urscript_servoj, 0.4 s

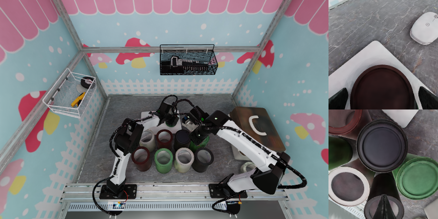R joints 42 83 86 -80 0 0, 215 -114 209, 16 14 -98, 66 -75 0, 0. L joints -32 125 88 -8 5 5, 478 -13 55, 55 -45 -71, -63 -78 0, 99. Camera -115 47 878, 63 0 -78, -1 -100 0
servoj([0.7265, 1.4510, 1.4993, -1.3897, -0.0005, 0.0036]) # right
rq_move(255) # right
servoj([-0.5657, 2.1744, 1.5321, -0.1361, 0.0811, 0.0825]) # left
rq_move(2) # left

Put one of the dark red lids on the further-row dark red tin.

servoj([-0.5670, 2.1801, 1.5381, -0.1423, 0.0691, 0.0761]) # left
rq_move(0) # left
